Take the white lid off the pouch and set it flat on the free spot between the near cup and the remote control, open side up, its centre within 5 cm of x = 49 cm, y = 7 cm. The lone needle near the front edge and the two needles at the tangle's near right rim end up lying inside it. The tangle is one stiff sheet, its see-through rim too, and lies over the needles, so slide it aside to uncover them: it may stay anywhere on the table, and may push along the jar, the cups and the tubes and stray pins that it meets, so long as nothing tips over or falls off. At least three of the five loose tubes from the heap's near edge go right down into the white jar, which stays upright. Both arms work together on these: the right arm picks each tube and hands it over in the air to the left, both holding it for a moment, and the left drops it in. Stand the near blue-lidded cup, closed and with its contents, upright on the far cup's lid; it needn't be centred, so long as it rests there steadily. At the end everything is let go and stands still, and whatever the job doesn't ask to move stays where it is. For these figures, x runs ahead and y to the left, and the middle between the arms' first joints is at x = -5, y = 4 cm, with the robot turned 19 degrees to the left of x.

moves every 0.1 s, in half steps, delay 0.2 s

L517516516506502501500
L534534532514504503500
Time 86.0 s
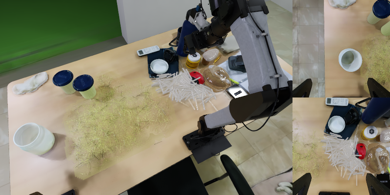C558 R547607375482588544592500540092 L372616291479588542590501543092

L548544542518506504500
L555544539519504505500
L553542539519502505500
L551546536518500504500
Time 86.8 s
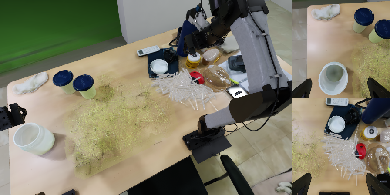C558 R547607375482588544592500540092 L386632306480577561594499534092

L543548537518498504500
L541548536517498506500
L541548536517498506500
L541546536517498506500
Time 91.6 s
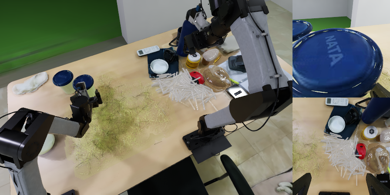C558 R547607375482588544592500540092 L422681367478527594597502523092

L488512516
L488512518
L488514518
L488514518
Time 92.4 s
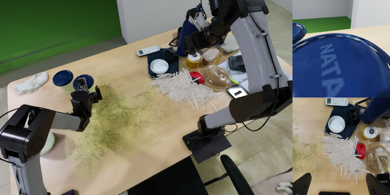C558 R547607375482588544592500540092 L421682373478527594597502523092

L491512502
L491512502
L490512500
L492508500
L496506499498500500494
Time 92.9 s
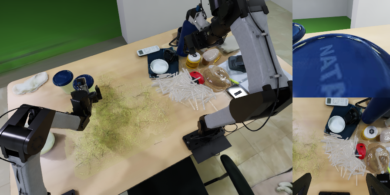C558 R547607375482588544592500540092 L421683374478528593597502522092

L500504500498500500494
L500502498498500500488
L500500500500500498488
L500498500500500498488
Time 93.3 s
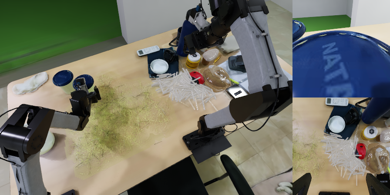C558 R547607375482588544592500540092 L420684374479530593598502522085

L500498500500500498488
L500498500500500498494
L500498500500500498494
L500498500500500498494
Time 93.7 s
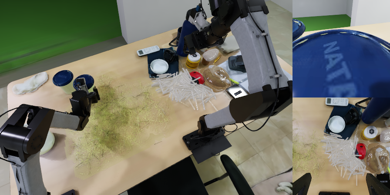C558 R547607375482588544592500540092 L420684373479530593598502522078

L500498500500500500504
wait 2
L498450500
L498402501
L496356501
L495314511517500498500
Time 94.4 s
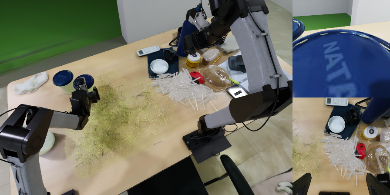C558 R547607375482588544592500540092 L420684373479534592598503521078

L495332519523498497500
L496328518523498497500
L496338509515498499500
L492368506515498499500
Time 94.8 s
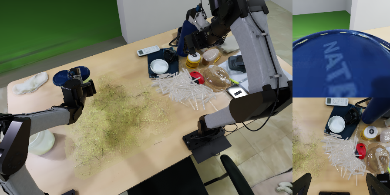C558 R547607375482588544592500540092 L420666373480536591598503520078

L489384512523498497500
L486420509519498498500
L487450505512498501500
L488452506512500501500
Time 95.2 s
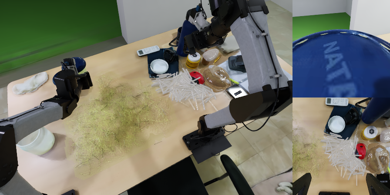C558 R547607375482588544592500540092 L419654374479535592598503521078

L488452506512500501500
L488452507512500501500
L488452507512500501500
L468452513512502501500
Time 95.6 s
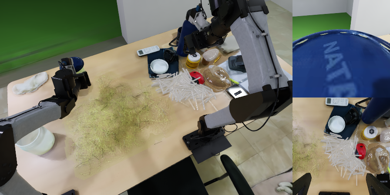C558 R547607375482588544592500540092 L417654374479535591598502522078

L448452519512506503500
L433454523512506503500
L432454527512508503500
L442458530512512503500
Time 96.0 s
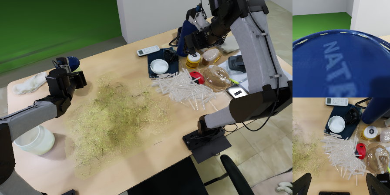C558 R547607375482588544592500540092 L410654375480535591598501521078

L446466531511514505500
L446478531509516504500
L448482529507516504500
L468478523507514504500
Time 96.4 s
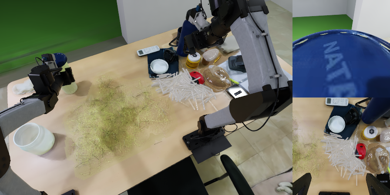C558 R547607375482588544592500540092 L397652378481533592598500520078

L492474517507510506500
L509476512507508506500
L512482511507506506500
L508486510507504506500
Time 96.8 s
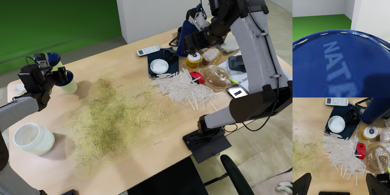C558 R547607375482588544592500540092 L391652380485533593599499516078

L508498510507504506500
L508510510507504506500
L507520506505504505500
L508528502
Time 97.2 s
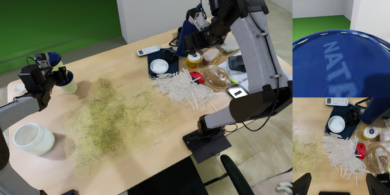C558 R547607375482588544592500540092 L391652381486531594599499515078

L507530497
L507522496
L507518496
L507518497
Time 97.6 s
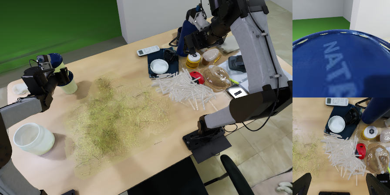C558 R547607375482588544592500540092 L391656382486530594599499514078

L507522497
L507526496
L507522496
L507512497
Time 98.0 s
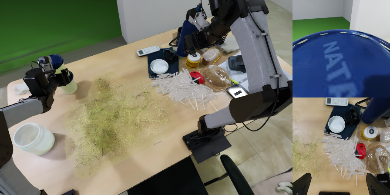C558 R547607375482588544592500540092 L391658382486530594599499514078

L507512497
L507512496
L507510496
L507512496
L507512496
L505510497
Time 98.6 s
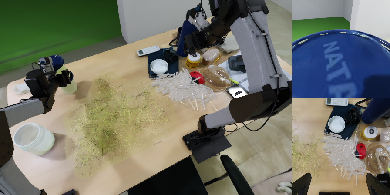C558 R547607375482588544592500540092 L391659382486529595599500514078

L503510497
L500510498
L500510498
L500508498
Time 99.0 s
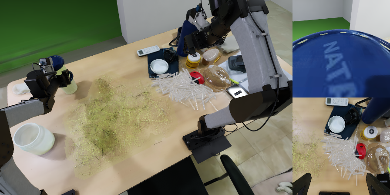C558 R547607375482588544592500540092 L391659382486529595599501514078

L500508498
L500508498
L500508498
L500508498
L500506498
L500506498
L500506498
L500506498
L500506498
L500506500
L500506500
L500506500
L500506500
L500506500
L500506500498500500515
L500504500498500500515
L500500500500500498510
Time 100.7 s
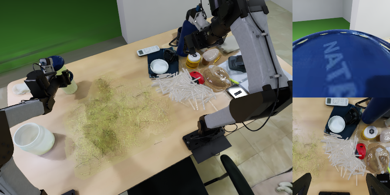C558 R547607375482588544592500540092 L391659382486529595599501514078

L500484502
L500484502
L500484502
R492514508500500500460 L502478474
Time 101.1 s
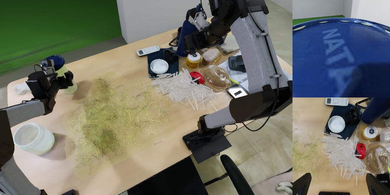C558 R547607375482588544592500540092 L391662381487531594599501514092

R482526516498498500460 L506474446
R477540521497498497465 L510466422
R472544522495498497483 L509454418
R472548522495500497492 L511450418505502503500
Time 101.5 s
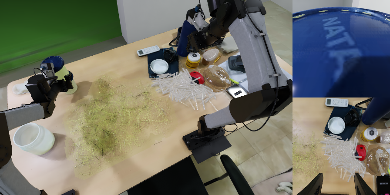C558 R546609377481588544591499541049 L392663375487533594599501514092

R474548523495502497500 L512444421505506505500
R472548522495502497500 L517450434497516512460
R474548523495502497500 L520464447488526518460
R474550523493502496500 L525474463482536523460
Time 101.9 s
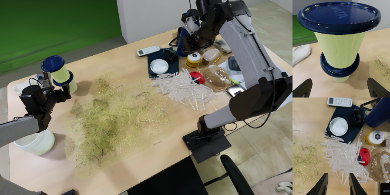C558 R541615381481588543590499543037 L394662360488537592599501513082

R474548523493502496500 L523478472482540527460
R472548522495502497500 L520474484483542527466
R472548522495502497500 L521458499487542528485
R473550520495502497500 L519448506492544527500
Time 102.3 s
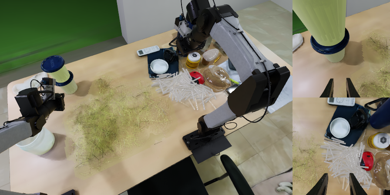C558 R537622385481589541590499543037 L398667349498555583600508496016

R472550522495500497500 L517448508494544527500
R473550520495500497500 L517456508492544527500
R473550520495500497500 L515466508490544526500
R473550520493500496500 L516474510486544525500
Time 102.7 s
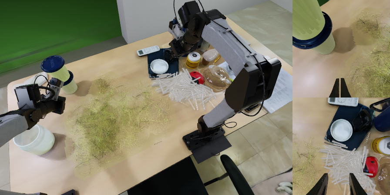C558 R533628389482590540590499544037 L400669345507568573596514477005

R473550520493502496500 L519484508484544525500
R473552520495502497500 L519486508484544523500
R471550520495500497500 L521486509484544523500
R473550518495500495500 L524488510484546523500
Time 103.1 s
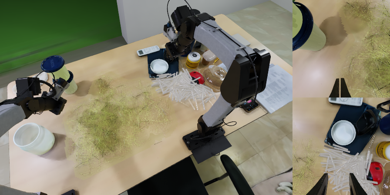C558 R528635394482591538589499545037 L400669341513582556587518454005

R473552520495500495500 L522490509484546523500
R473550520495500497500 L519492508484544525500
R473552518495500497500 L517494508484544525500
R471550520495500497500 L517496508484544525500
